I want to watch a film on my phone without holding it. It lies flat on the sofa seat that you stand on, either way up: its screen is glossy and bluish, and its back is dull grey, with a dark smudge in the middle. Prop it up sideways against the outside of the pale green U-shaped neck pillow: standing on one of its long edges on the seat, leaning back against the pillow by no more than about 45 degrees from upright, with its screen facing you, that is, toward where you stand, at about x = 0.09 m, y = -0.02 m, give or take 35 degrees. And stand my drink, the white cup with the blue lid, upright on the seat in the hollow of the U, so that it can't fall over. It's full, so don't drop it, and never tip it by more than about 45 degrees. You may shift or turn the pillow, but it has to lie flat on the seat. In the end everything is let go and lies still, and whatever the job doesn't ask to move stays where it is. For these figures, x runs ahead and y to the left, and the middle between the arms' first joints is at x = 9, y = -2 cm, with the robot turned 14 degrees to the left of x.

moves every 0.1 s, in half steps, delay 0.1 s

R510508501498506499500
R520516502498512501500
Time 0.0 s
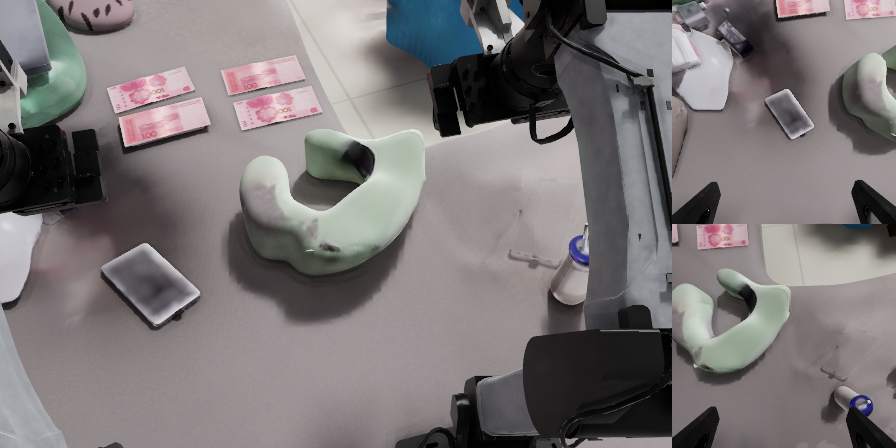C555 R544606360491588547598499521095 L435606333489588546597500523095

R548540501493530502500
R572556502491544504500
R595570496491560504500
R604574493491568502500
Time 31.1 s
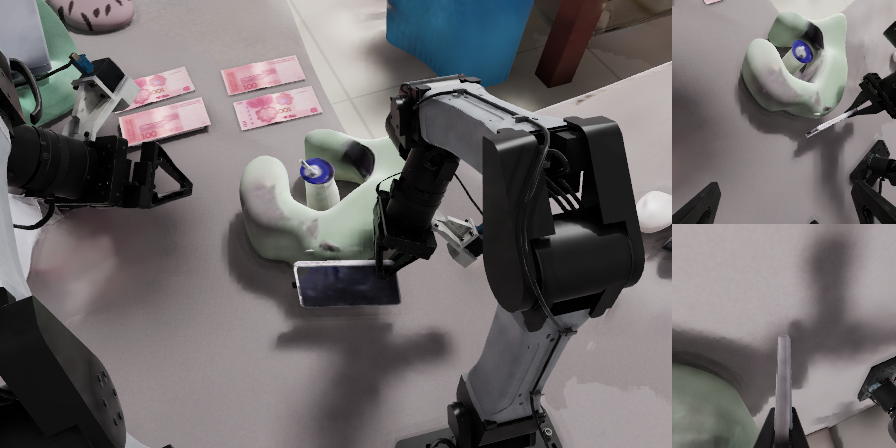C555 R520661343470590469502468405009 L455620346550578538586460469094

R499522504
R499524502
R501528498
R502530499
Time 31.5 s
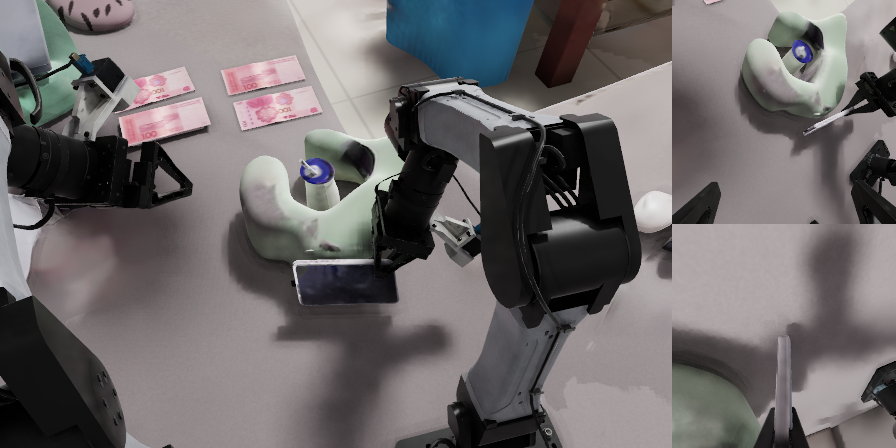C555 R520663343470590470502469405009 L455620346550578538586460469094

R502528499
R502528499
R502528499
R503524497
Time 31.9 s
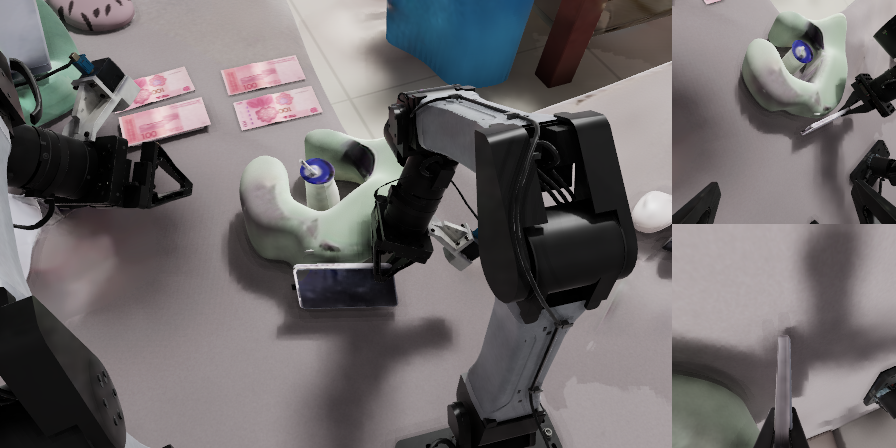C555 R520666343470590470502469405009 L455620346550578538586460469094

R503524497
R503526497
R503524497
R503526497
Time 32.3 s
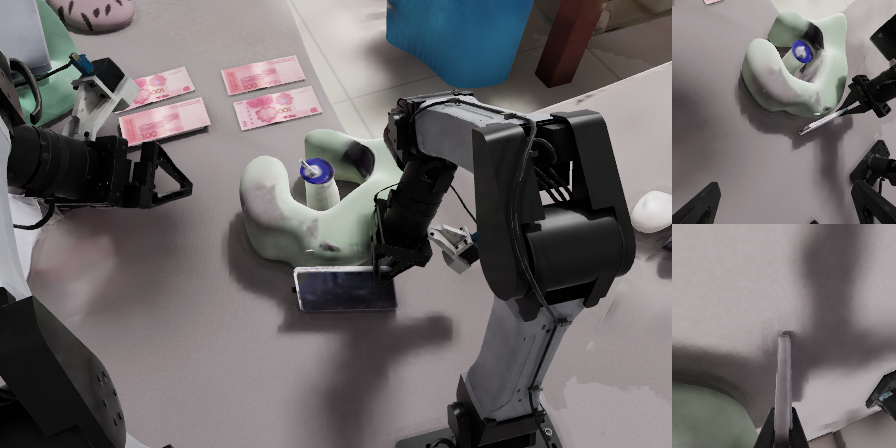C555 R520668343470590470502469405009 L455620346550578538586460469094

R502526499
R502526499
R500500500
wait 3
R500500506
R500500515
R500502513
R503502505
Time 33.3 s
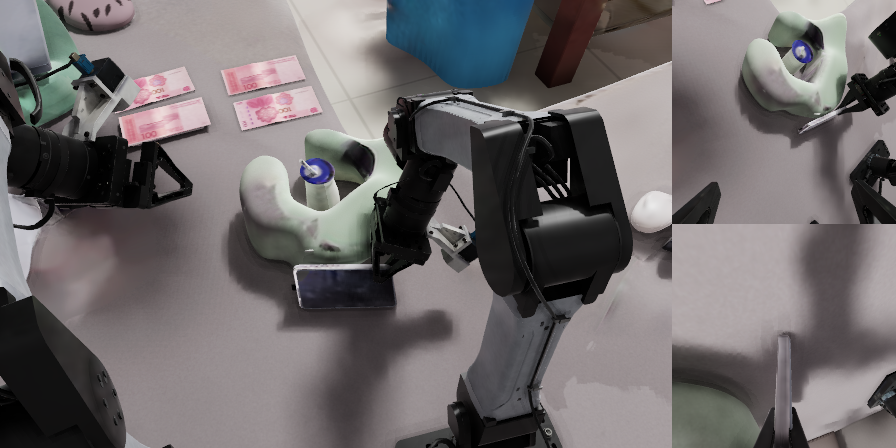C555 R520668345469590470502469405009 L455620346550578538586460469094

R502502501500500500514
R502502501500500500509
R504502501500500500506
R505504506
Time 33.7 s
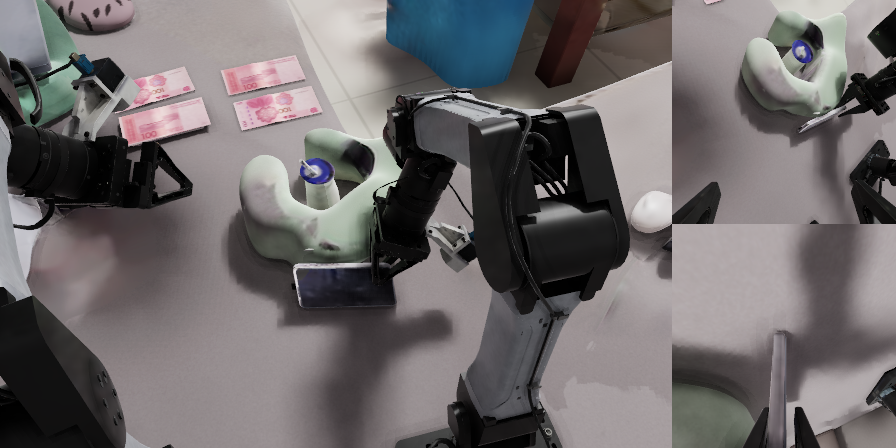C555 R519667345468590469502468405018 L455620346550578538586460469094

R505506504
R505506504
R505506504
R507500504
R507494506
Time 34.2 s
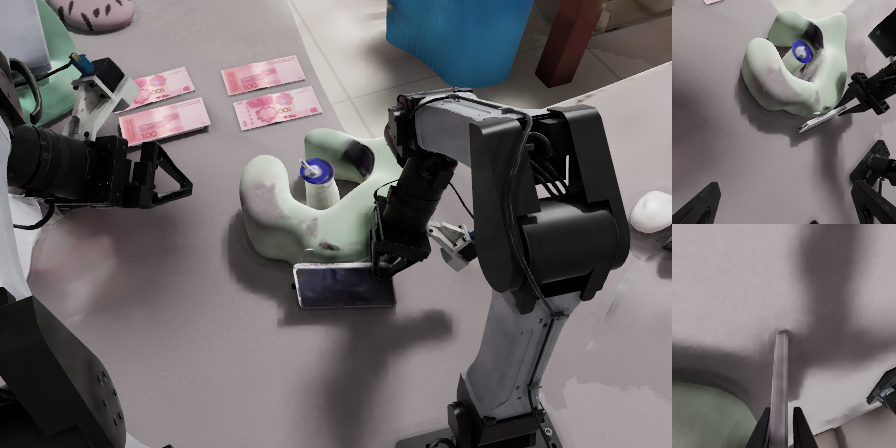C555 R519667345468590469502468405017 L455620346550578538586460469094

R512478510
R515462513
R514436523515500500500
R511418528525498501500
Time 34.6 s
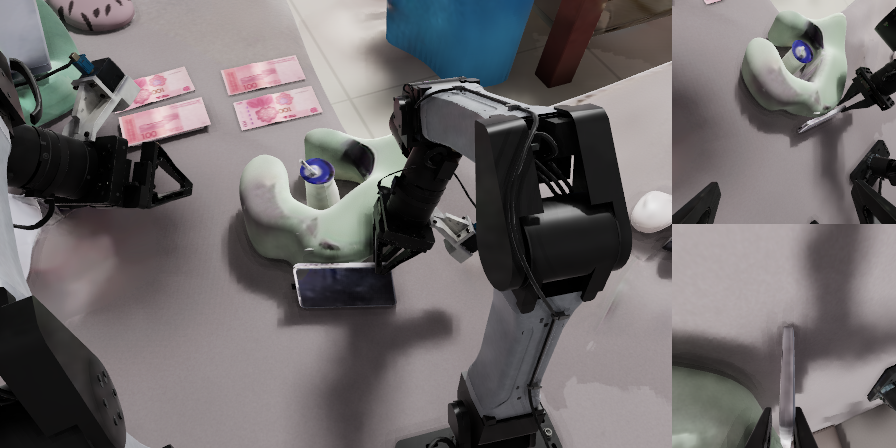C555 R521663348467590472501471404017 L455620346550578538586460469094

R504396537543498504500
R499378546556498508500
R498396535550498506540
R499422525538500505540
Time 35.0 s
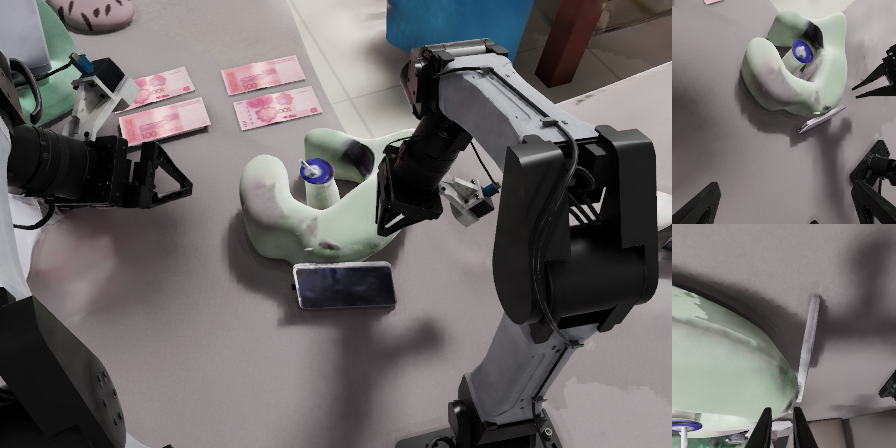C555 R520649355464593492502492400027 L455620346550578538586460469094

R500460515522500502540
R501482511513500500538
R502488509509500498529
R502488509509500498510
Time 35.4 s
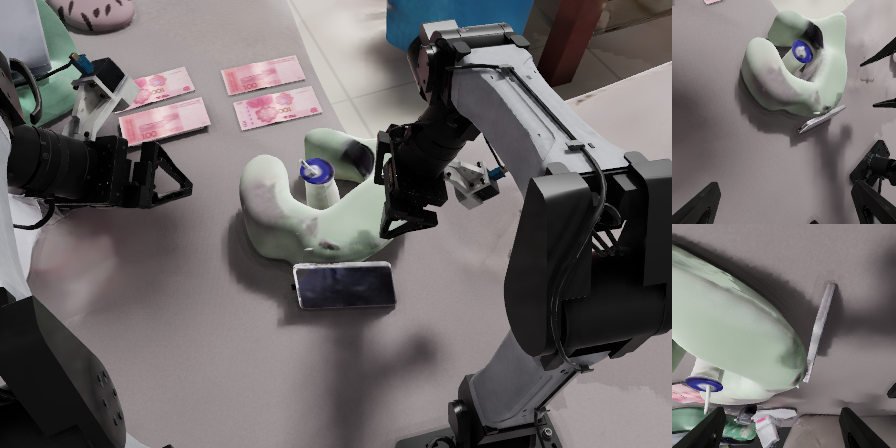C555 R520643356462593500503501400094 L455620346550578538586460469094

R502488509509500498500
R502488509509500498500
R500488508508500500500
R500490506508500500500
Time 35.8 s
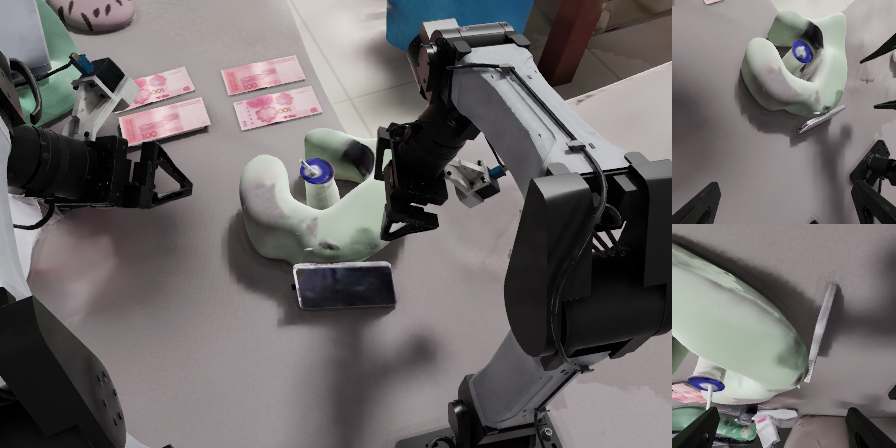C555 R520642357463593502503503400094 L455620346550578538586460469094

R499494504
hold
hold
hold
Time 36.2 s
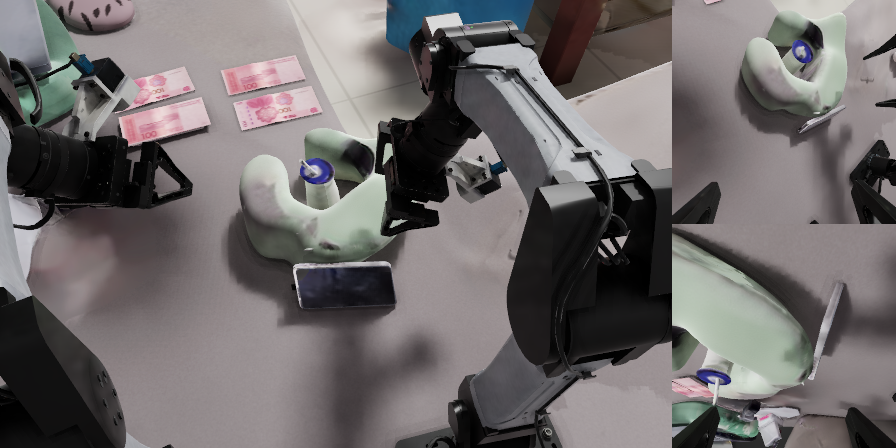C555 R520641358463593505502506400094 L455620346550578538586460469094

hold
R501504496
R501504496
R501504496
R499502496
R499502496
R499504496
R501504496
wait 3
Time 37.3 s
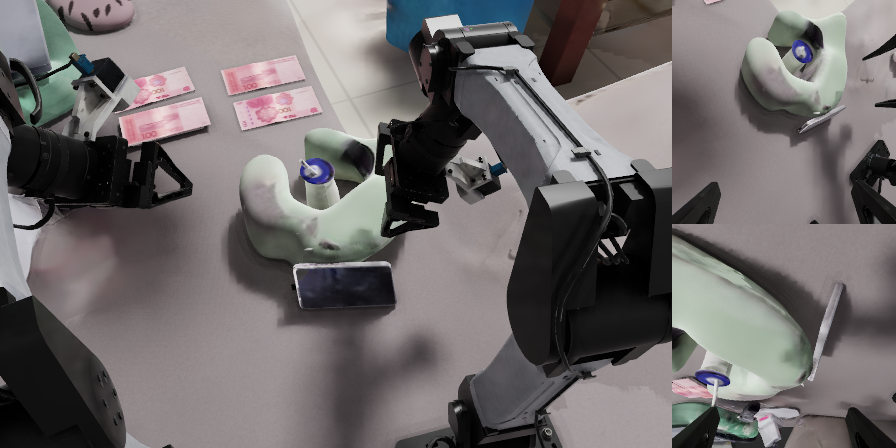C555 R521641358463593504502506400094 L455620346550578538586460469094

hold
hold
hold
hold
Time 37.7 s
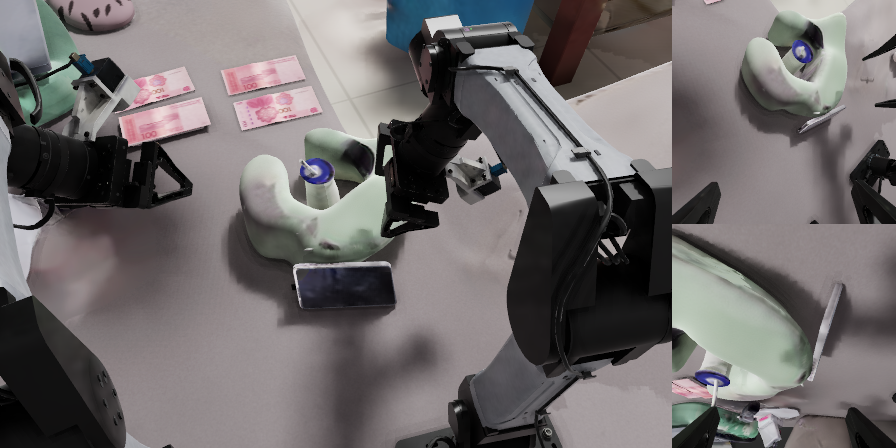C555 R521641358463593504502506400094 L455620346550578538586460469094

hold
hold
hold
hold
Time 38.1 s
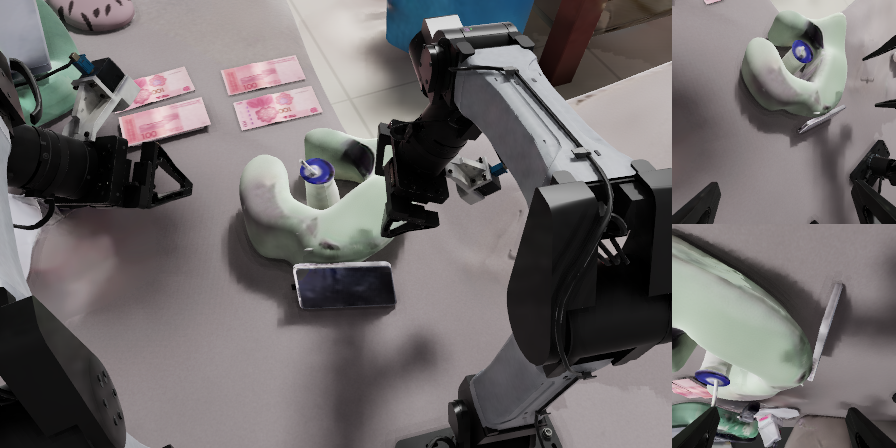C555 R521641358463593504502506400094 L455620346550578538586460469094

hold
hold
hold
hold
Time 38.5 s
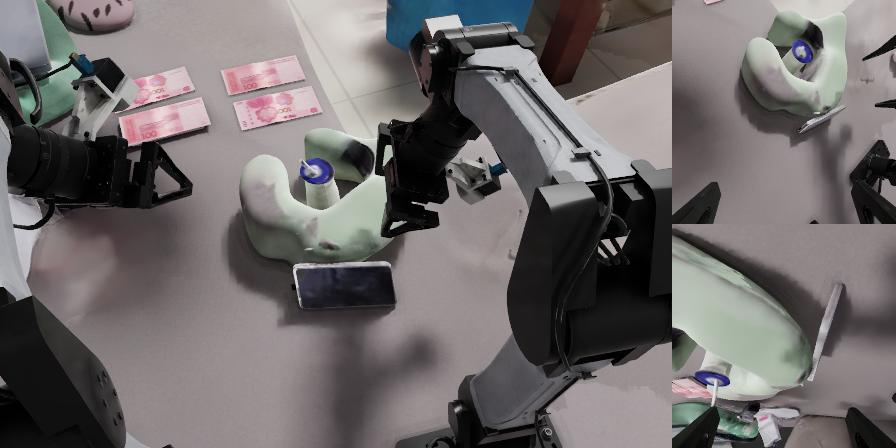C555 R521641358463593504502506400094 L455620346550578538586460469094

done
